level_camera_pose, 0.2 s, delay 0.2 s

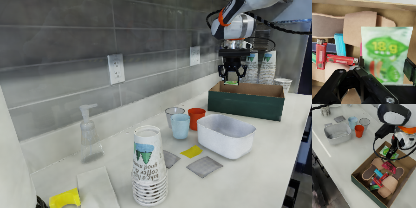R 384 235 978, 2 100 -4, -90 3 43, 57. Camera 373, -1 32 95, 100 4 0
R596559495502600496410503543057

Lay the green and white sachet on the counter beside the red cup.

R572560466500600499433501574047
